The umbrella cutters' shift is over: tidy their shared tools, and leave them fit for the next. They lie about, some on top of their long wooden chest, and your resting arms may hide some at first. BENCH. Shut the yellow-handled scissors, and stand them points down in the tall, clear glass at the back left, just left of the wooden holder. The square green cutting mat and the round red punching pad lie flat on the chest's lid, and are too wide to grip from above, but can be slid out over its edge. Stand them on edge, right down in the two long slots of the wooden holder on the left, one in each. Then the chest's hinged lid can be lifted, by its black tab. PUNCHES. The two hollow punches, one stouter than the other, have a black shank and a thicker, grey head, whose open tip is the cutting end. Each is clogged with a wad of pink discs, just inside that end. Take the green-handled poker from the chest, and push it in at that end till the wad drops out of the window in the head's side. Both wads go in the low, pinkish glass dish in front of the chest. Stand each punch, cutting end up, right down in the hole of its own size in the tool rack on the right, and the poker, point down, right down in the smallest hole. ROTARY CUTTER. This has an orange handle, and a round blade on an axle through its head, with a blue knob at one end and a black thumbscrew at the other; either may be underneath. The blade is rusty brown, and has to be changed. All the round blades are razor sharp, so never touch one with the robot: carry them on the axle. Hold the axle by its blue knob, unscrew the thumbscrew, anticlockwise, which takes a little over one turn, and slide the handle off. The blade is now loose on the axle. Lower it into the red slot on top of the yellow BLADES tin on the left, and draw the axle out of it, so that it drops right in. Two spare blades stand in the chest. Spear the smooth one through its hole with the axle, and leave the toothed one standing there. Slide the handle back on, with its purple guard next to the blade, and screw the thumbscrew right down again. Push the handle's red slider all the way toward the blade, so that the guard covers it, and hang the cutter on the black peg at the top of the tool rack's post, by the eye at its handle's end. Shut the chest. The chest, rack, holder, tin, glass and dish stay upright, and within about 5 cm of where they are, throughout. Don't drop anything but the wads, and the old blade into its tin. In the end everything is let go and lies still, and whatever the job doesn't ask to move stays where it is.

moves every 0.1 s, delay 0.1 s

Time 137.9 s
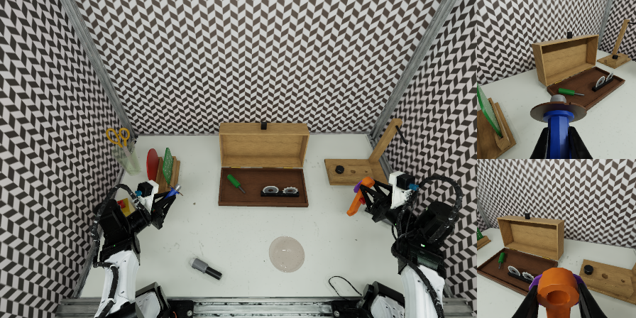C551 R593657346463512592593505537038 L441673347550519584586498449021

R505488504502503500490 L417502501505455504490
R505489504502503500490 L415499500505454504490
R504489503502502499490 L419499497505456504490
R503492502 L421498496505457504490
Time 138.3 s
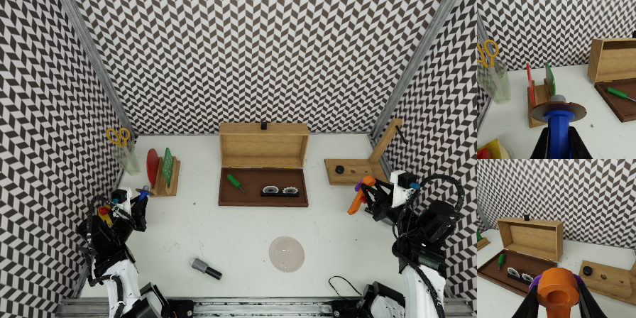C551 R593655347464511593593505536038 L421676347516520597599499484021

R502496501 L428502495503461503490
L434505494502463503490
L445510492499469502490
L453514491496473501490
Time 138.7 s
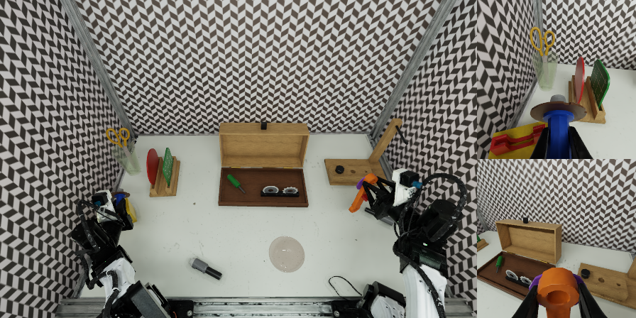C551 R593654347464510593593504535038 L402680347483523596598498518021

L465513492493479500490
L474510495492484500490
L480502498492489501490
L484495500493492502490
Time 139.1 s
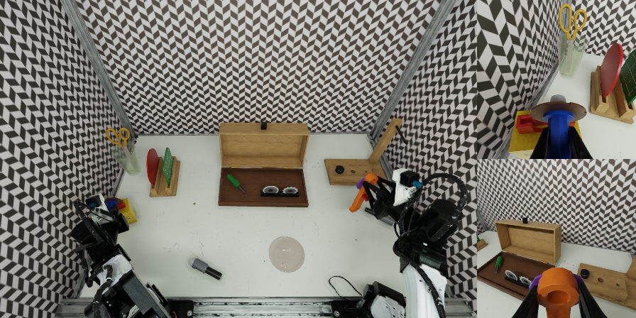C551 R594654347465510593594504535038 L394687345469533589594496534021

L487492501495494503490
L490493501497495504490
L493494501499496504490
L493493501500497505490
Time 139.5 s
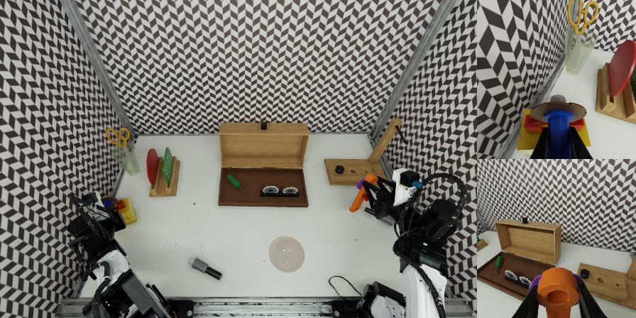C551 R594654347465510593594503535038 L392687345467539586593496537021

L493491501501497505490
L493490502501497506490
L492489502502497506490
L493489502502497505490
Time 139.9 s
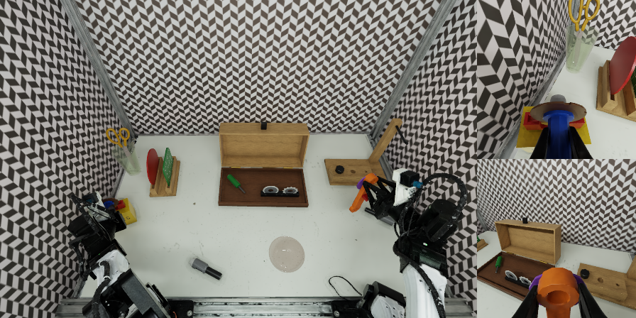C551 R594654347465510593594503535038 L392688345467540585593497537021

L494490501502498504490
L496491502502499504490
L498493502502500503490
L500495501
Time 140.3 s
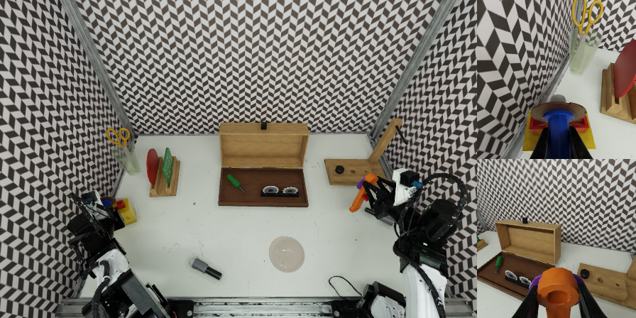C551 R594654347465510593594503535038 L390686345464538585592500539021

L500497500
hold
hold
hold
hold
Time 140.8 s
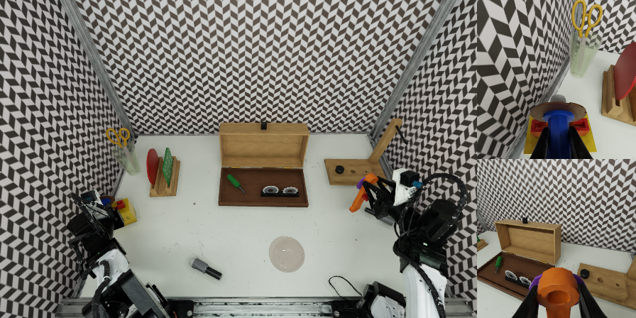C551 R594654347465510593594503535038 L390685345464537585592500539021

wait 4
L500501501
L501502501
L501503501
L502505501
L502507501
L503508501
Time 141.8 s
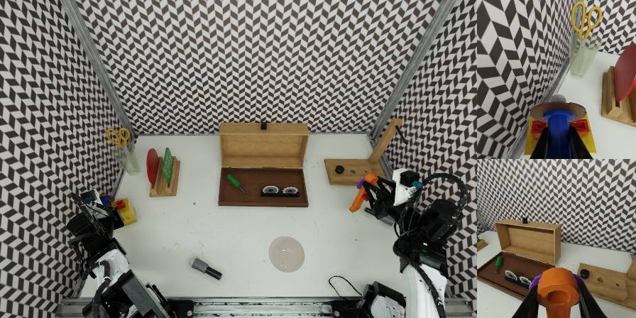C551 R594654347465510593594503535038 L390684346464536586592501539021

L503511500
L503513499498499498490
L503514498498499497490
L503515497498499497490
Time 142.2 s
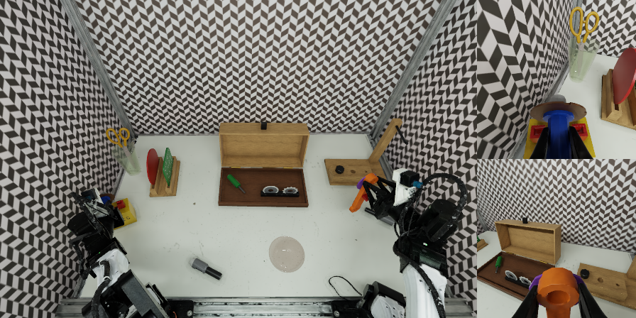C551 R594654347465510593594503535038 L390683346463534587592502538021

L503515497497500497490
L504515497497500496490
L503513498498500497490
L502509498
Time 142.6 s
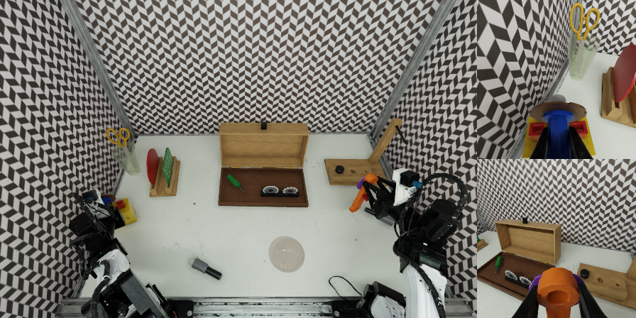C551 R594654347465510593594503535038 L391685346464535586592501538021

L501505499
hold
L500498501
L500497501
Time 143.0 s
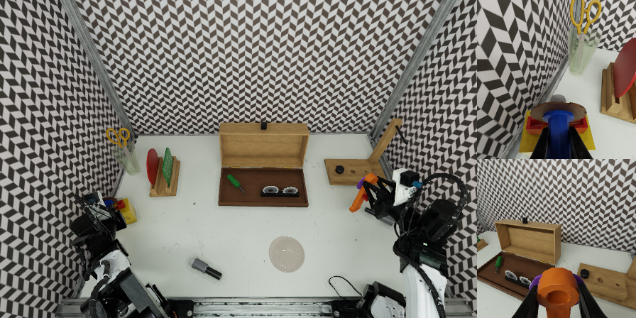C551 R594654347465510593594503535038 L391687346464537586592500539021

L500498500
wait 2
L499498500
L499498501
L499499501
L499500501
L499501501501500501490
L499503501
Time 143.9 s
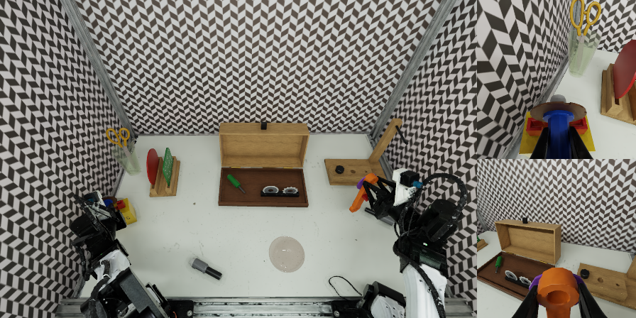C551 R594654347465510593594503535038 L391687346464536586592500539021

L499506501
L499507500500500501490
L500509500
L500510499500500500490
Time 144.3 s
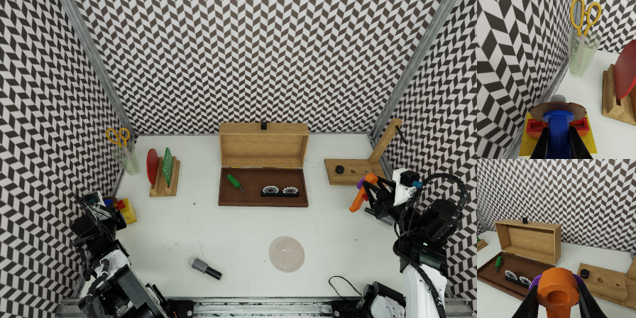C551 R594654347465510593594503535038 L391688346464535586592501539021

L500509500
L501509500499500499490
L500509499
L501507499
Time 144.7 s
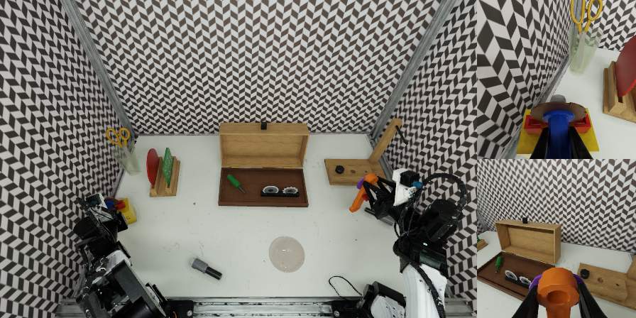C551 R594654347465510593594503535038 L391690346464536586592501539021

L501506499
L500503499
L500503500
L500504500
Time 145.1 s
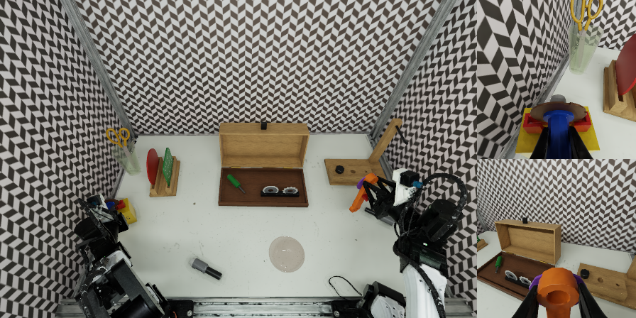C551 R594654347465510593594503535038 L391691346464536586592501539021

L500504499
L501504499
L501502499
hold
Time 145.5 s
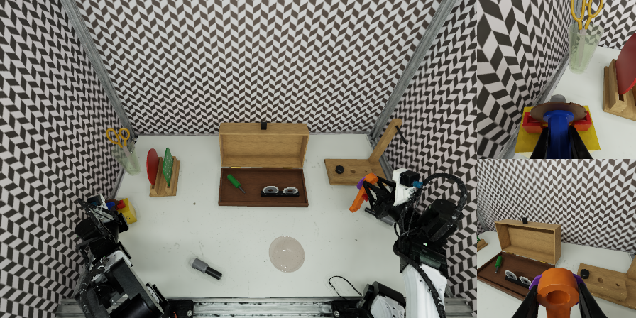C551 R594654347465510593594503535038 L391692346464536586592500539021

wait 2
L499499501501500501490
L498497502502500502490
L499504501501500501490
L500511500500500500490
L501512500499500499490
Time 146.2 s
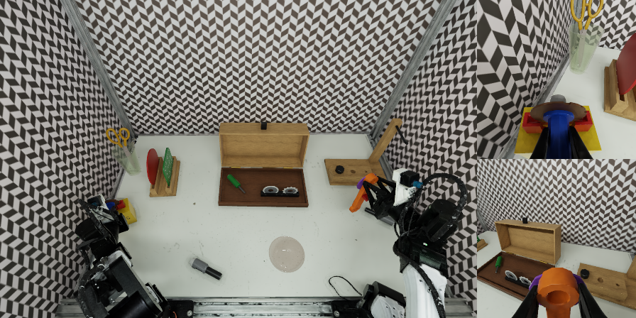C551 R594654347465510593594503535038 L391694346464536586592500539021

L500508500
L499501500
L499499499500500501490
L501500496
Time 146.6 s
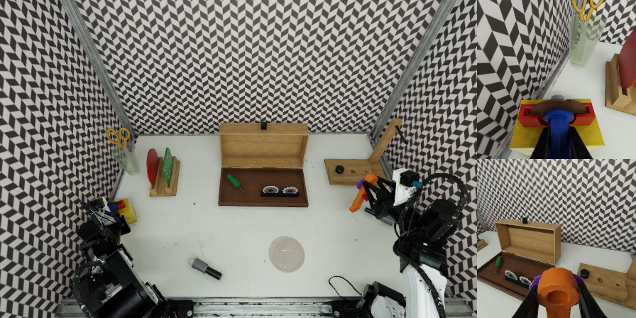C551 R594654347465510593594503535038 L391696345464537586592500539021

L502500494
L503501492
L505501491499500499490
L505503489
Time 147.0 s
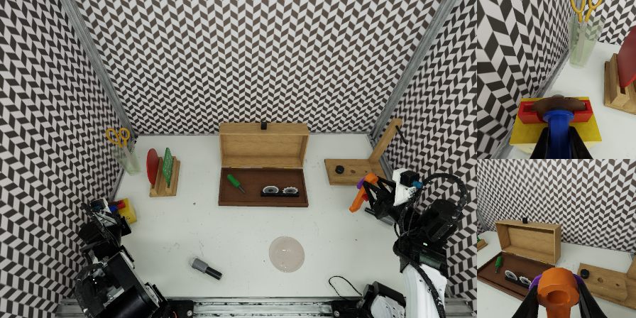C551 R594654347465510593594503535038 L392696344464537586592500539021

L505503487
L505503485
L506502485
L505501488499501500490
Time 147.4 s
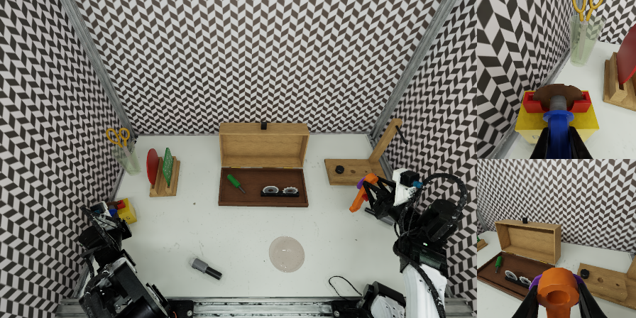C551 R594654347465510593594503535038 L393695340462536585591500541021

L505502491
L504505494
L503505496
L503504497
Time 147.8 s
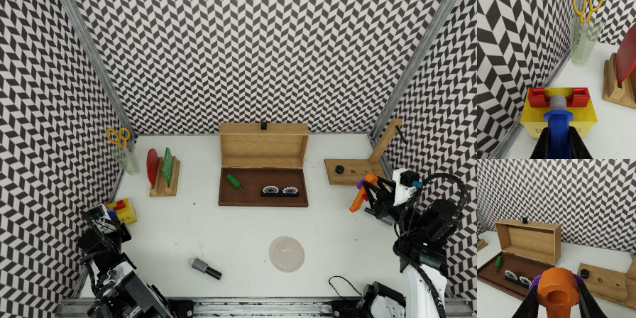C551 R594654347465510593594503535038 L394695339462536585591500541021

L503504498
L502504498
L502503498
L502503498
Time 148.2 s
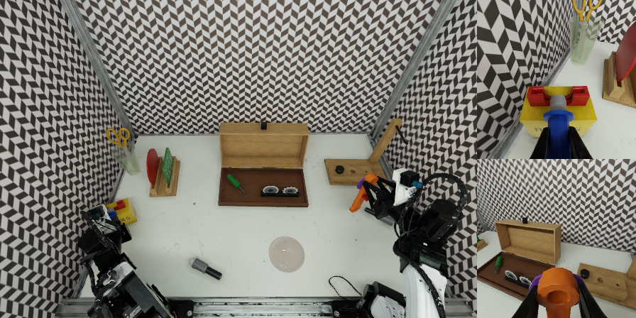C551 R594654347465510593594503535038 L394695339462536585592500540021

L502502498
hold
hold
hold
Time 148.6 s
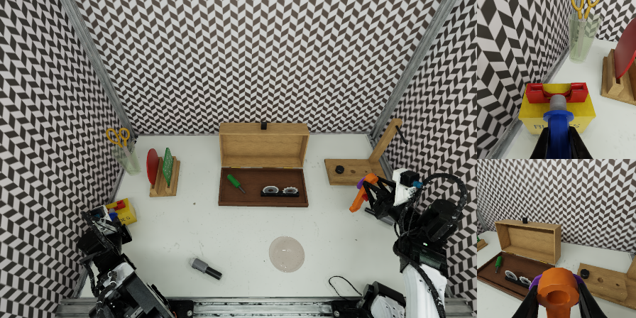C551 R594654347465510593594503535038 L394696338464537585592500539021

hold
hold
L502504498498499497490
L504508495495499494490
L503499495495497494490
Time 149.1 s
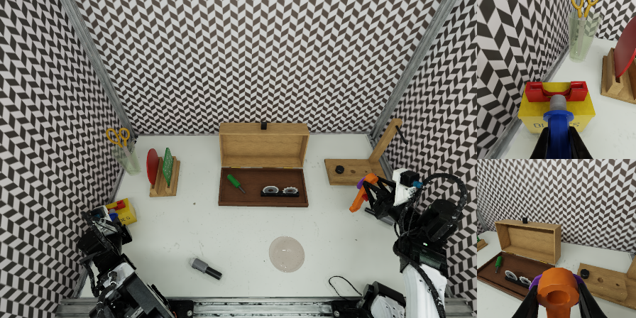C551 R594654347465510593594503535038 L395697337464539585592499539021

L500487496496496496490
L502475499498493498490
L506470501499491500490
L523479504500492500490
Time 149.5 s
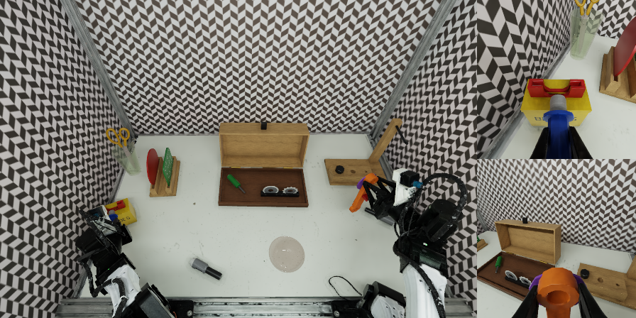C551 R594654347465510593594503535038 L396692336463541583591499541021

L533489505500492498490
L544496507501494497490
L547500507501493496490
L551505507501494495490
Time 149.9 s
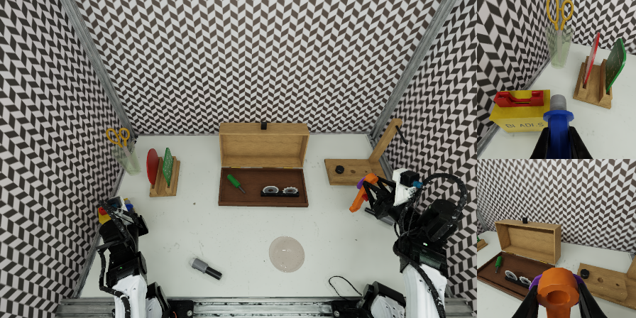C551 R594654347465510593594503535038 L413686341467537587593499536021

L551506508502494494490
L552509508501494494490
L553509509500495494490
L555504511502495495490
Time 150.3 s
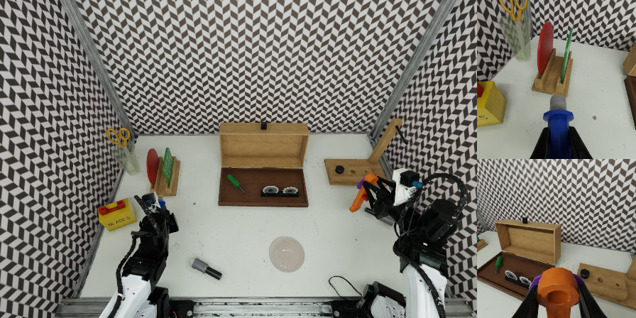C551 R594654347465510593594503535038 L441692345480543588597496524021

L558495515504496495490
L562487519507497494490
L564487519507497493490
L565488519507498493490
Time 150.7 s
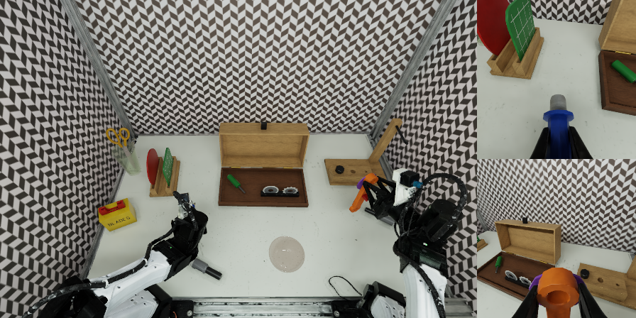C551 R594654347465510593594503535038 L460698347486550586599498517021

L566492518505498494490
L566495517504499494490
L568497516503500495490
L567499514503501496490
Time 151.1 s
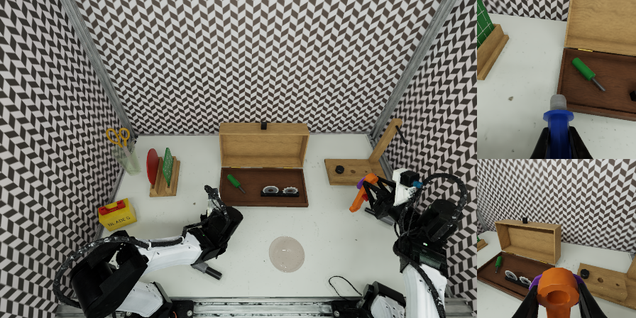C551 R594654347465510593594503535038 L486699353494551586599494510021

L568500513502501497490
L565502512501501498490
L564503512501501499490
L559505510501501500490
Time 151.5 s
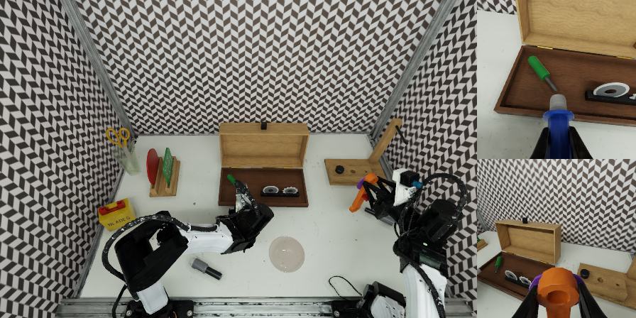C551 R594654347465510593594504535038 L510701357502552586599489504021

L555507508500501501490
L549506507500501501490
L546506507500501501490
L539505505
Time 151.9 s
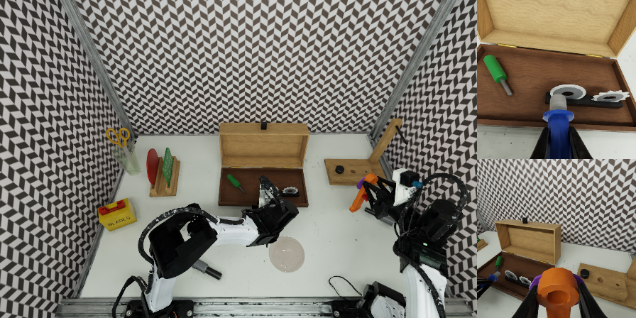C551 R594654347465510593594504535038 L526702360506552585599488500021

L535506503501500501490
L525506501
L518506500501500501490
L510505499
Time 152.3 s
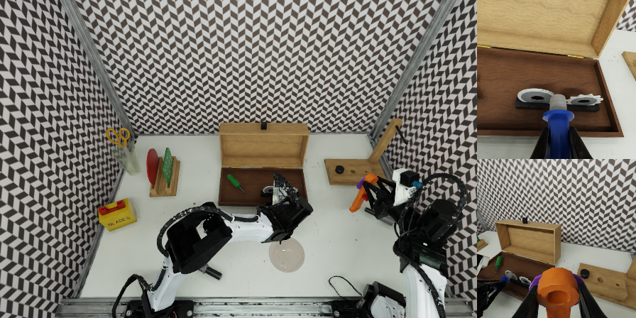C551 R594654347465510593594504535038 L536702363509552585599486498021

L506504498
L505504498
L505503498
L505503498
L505503498
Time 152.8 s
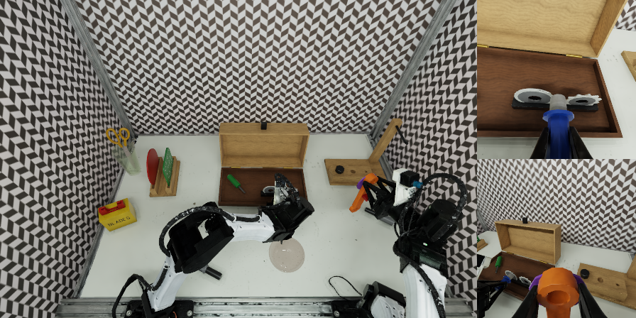C551 R594654347465510593594504535038 L537703363509552585599486498021

L504503498
L501502499
hold
L497498502
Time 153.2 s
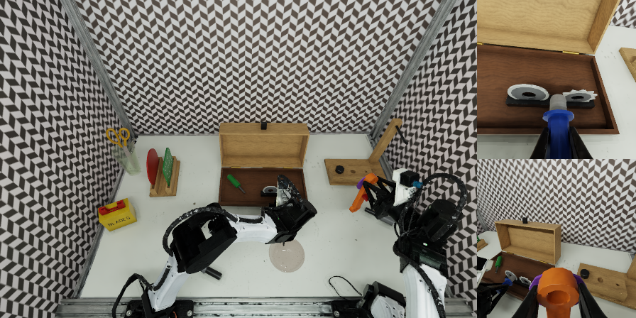C551 R594654347465510593594504535038 L539704362509552585599487497021

L498498501
hold
hold
hold
